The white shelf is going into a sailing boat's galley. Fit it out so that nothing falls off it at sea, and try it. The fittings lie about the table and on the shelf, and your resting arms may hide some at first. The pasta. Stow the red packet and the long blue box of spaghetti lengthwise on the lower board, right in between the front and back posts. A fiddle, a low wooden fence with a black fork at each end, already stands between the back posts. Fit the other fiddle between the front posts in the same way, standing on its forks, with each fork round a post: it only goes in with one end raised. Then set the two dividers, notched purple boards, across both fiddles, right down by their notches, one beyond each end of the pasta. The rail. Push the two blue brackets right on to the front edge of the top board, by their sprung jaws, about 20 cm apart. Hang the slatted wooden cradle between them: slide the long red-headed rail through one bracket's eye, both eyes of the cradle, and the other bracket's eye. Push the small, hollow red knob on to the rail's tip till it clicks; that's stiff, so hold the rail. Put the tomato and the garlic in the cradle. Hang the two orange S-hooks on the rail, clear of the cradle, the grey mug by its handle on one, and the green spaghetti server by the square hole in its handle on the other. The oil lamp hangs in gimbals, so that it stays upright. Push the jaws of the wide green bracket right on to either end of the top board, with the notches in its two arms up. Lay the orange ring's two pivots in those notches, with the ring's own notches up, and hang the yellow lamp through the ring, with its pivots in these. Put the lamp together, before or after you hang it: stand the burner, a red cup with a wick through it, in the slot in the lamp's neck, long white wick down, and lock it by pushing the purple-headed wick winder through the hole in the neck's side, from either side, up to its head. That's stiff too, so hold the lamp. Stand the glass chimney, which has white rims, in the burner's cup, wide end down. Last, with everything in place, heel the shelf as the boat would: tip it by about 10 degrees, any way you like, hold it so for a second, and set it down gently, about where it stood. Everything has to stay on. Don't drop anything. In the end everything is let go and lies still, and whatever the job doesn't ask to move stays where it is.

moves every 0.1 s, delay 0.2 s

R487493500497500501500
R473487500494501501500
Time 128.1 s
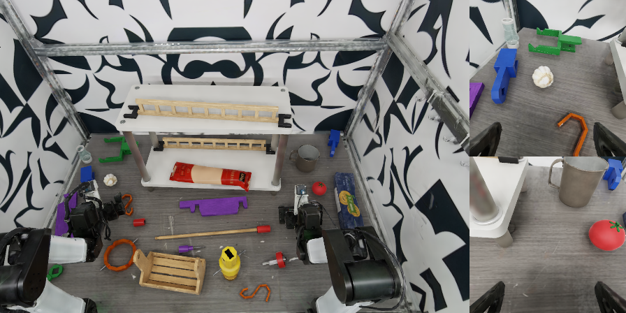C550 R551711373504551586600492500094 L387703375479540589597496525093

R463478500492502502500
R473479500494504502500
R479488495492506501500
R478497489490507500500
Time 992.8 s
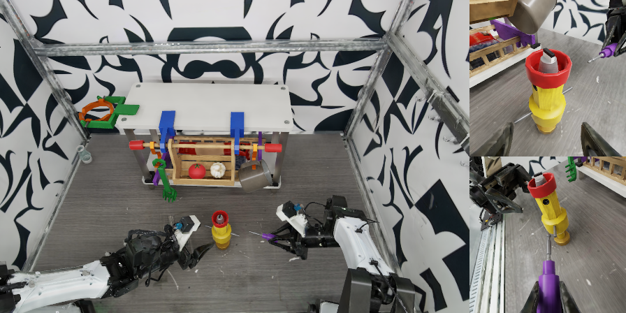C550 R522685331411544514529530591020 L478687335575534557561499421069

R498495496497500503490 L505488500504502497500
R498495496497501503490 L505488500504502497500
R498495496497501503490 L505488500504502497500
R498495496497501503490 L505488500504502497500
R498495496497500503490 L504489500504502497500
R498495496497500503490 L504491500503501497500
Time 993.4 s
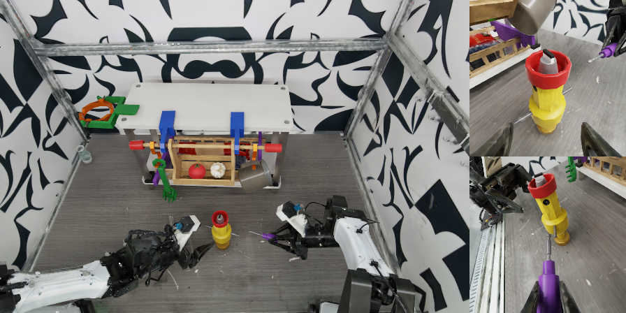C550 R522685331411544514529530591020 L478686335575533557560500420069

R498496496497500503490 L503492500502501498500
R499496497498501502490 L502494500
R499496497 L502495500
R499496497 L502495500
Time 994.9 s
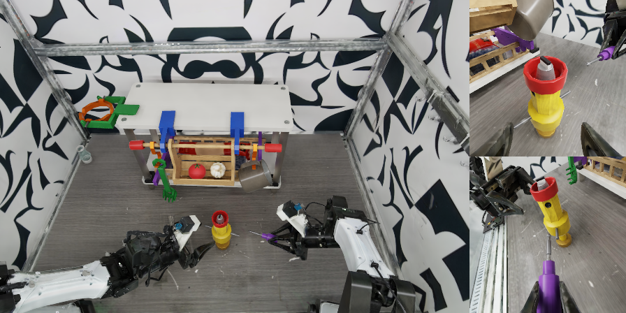C550 R522684330410542514529532590020 L478685335576531557560501420069

L501495501
L502487506502498497500
L502480511504496495500
L507481515504495495500
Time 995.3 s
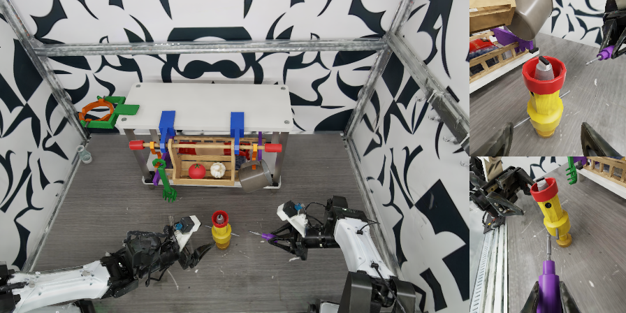C550 R522684330410542514529532590020 L479685335576531557559501420069

L511488518503495496500
L514497519502495498500
L515503518500495499500
L514502517501496498500
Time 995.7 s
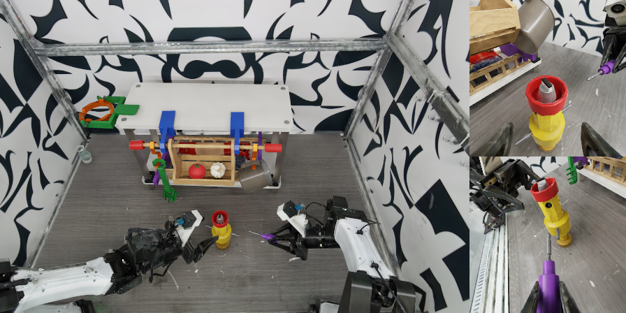C550 R522684330410542514529533590020 L482682338576527559561501421069

L515500517501496498500
L515501517501496498500
L514501516500496498500
L510500512500497498500
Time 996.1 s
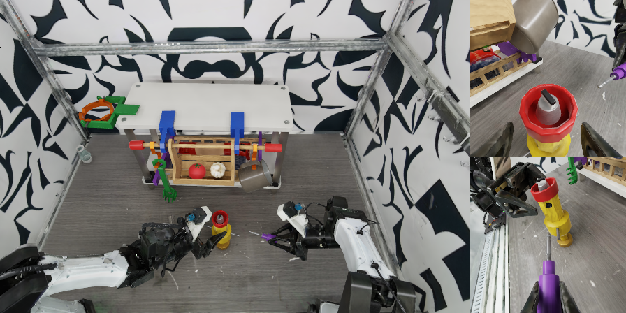C550 R522684330410542514529533590020 L487684343575527560562502422069

L504502506
L500504501499499499500
L499507499498500500500
L497511497497500501500
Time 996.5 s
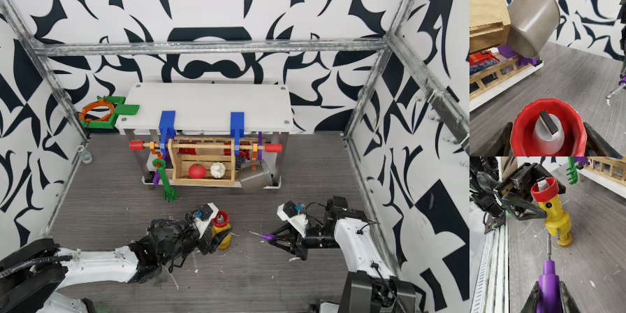C550 R522684330410542514529533590020 L490684345575526561563502422069

L497514496496501502500
L496516494496502503500
L496518494496502503500
L496517495496501503500
L496515497497500503500
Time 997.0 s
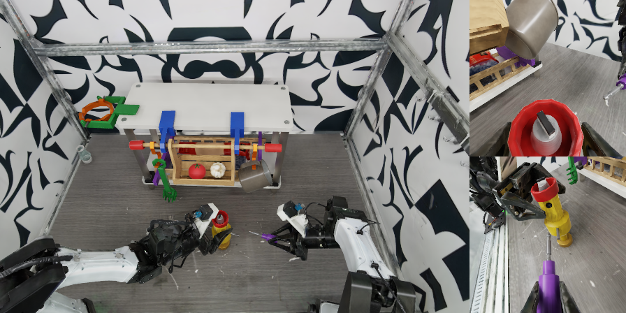C550 R522684330410542514529533590020 L490685344576527560562502421069

L496513498497500502500
L496513498497500502500
L496513498497500502500
L496513498497499502500
L496513498497499502500
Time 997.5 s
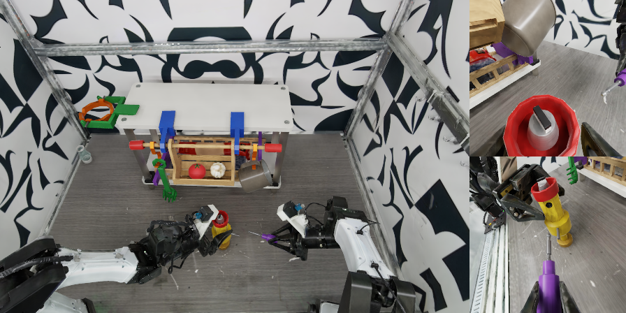C550 R522684330410542514529533590020 L490685343576527559561502421069

L496511499497499502500
L497509499
L497508499
L497508499
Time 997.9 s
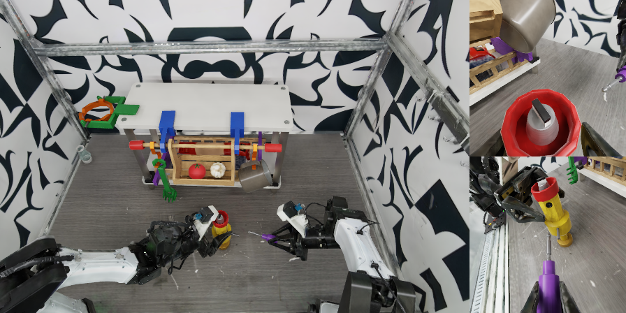C550 R522684330410542514529533590020 L490686343576528559561502421069

L497508499
L497508499
L497508499
L497508499
L498506500
L499505500
L499504500
L499503500
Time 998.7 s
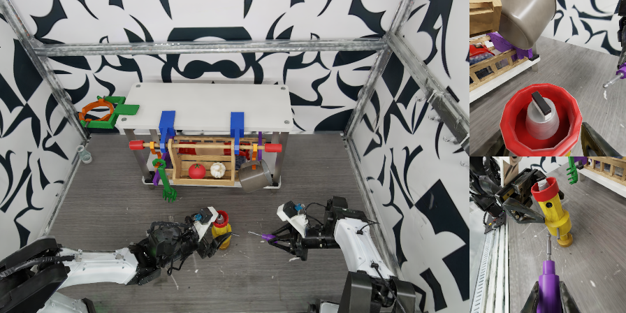C550 R522684330410542514529533590020 L489687343575529559561502421069

L499503500
L499503500
L499503500
L499503500
L499503500
L499503500
L499502500
L500502500
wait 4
L500500500500500500460
L500500501500500500460
L500500501500500500460
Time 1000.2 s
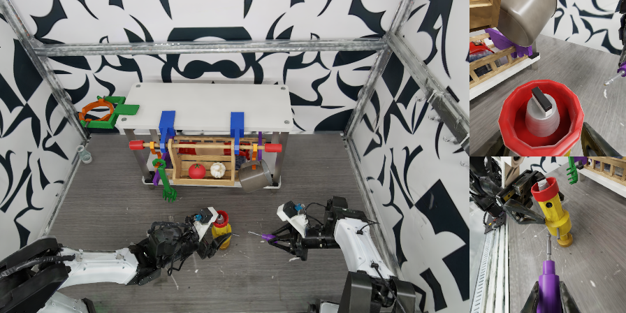C550 R522684330410542514529533590020 L489688343575530559561501421050

L500500500500500500462
L500500501500500500461
L500500501500500500461
hold
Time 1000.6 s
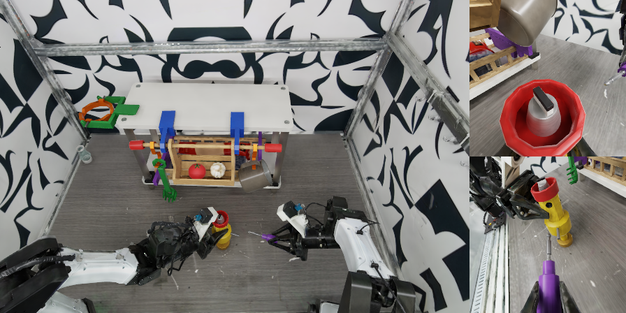C550 R522684330410542514529533590020 L489688343575530559561501421040

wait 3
R490498504
R482497508500499500490
R482496509
R484497512
R486499512
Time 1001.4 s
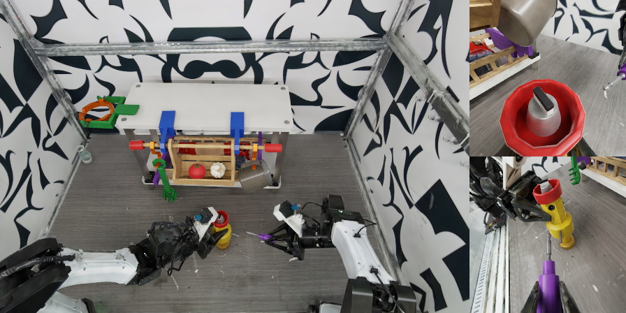C550 R518683330410542512527533591020 L489688343575530559561501421040

R486499511
R489499511
R492500512502502498490
R493501511502502497490
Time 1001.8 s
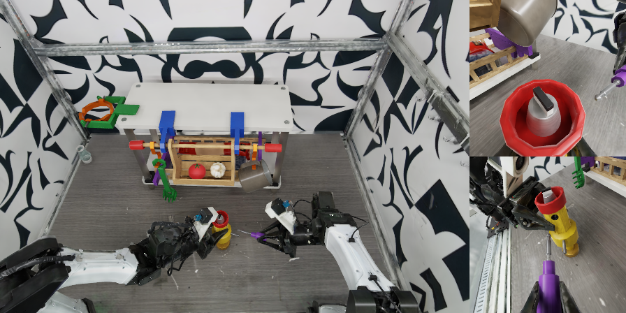C550 R513683331409540511527535590020 L489688343575530559561501421040

R493501510502502497490
R493502510502502497490
R493503510503502496490
R495503510503502496490
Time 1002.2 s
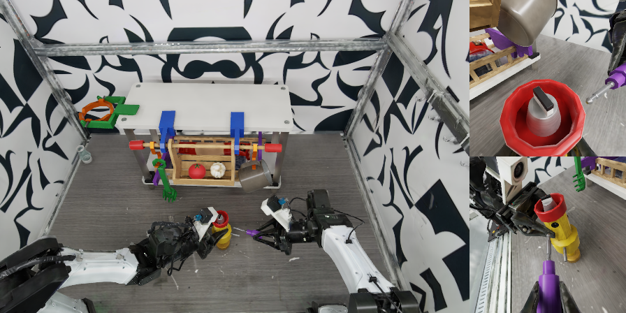C550 R511682332409540510526537589020 L489688343575530559561501421040

R498503509504502496490
R500502509504503496490
R501503508504502496490
R501502507504502496490
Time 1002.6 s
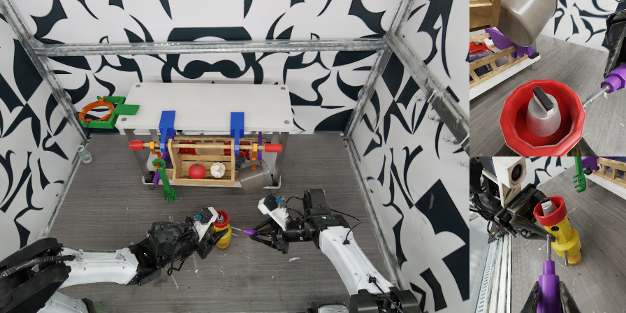C550 R509683333409540510526537589020 L489688343575530559561501421040

R501502507504502496490
R501502507504502496490
R501502507504501496490
R500503507504501497490
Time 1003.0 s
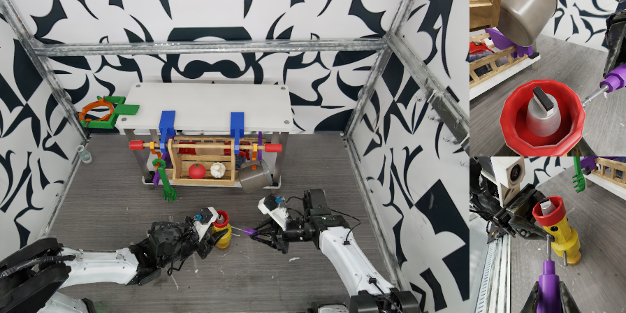C550 R509682333409540511527537589020 L489688343575530559561501421040

R500503507504501497490
R500503507503501496490
R501503507503501496490
R500503506503501496490
R500503506503501497490
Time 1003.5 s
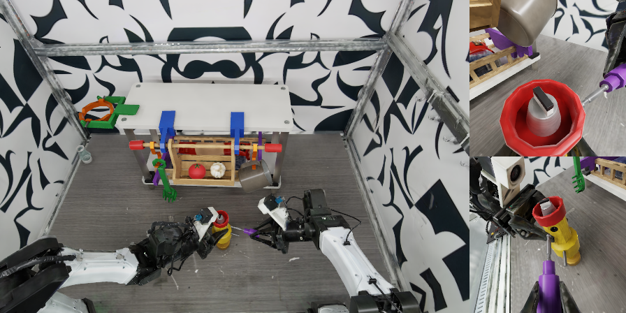C550 R509682333409540511527537589020 L489688343575530559561501421040

R501503506503501497490
R501503507503501496490
R501503506503501496490
R499503509504502496490
R497503511505502495490
R495503513505502494490
R497503512505502494490
R499502512505503495490
R500501509503502497490
R500499505502501499490
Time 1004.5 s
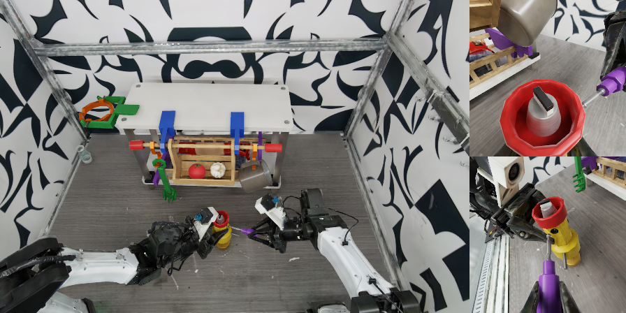C550 R508683334410542511527535589020 L489688343575530559561501421040

R500499505
R500499505
R500499504
R499499504
R499499504
R499499504
R500499505
R500499505
R500499505
R499499504
R499499504
R499499504
R500499505
R500499505504502499490
R499499506505504498490
R499498506505504498490
R499498508505504498490
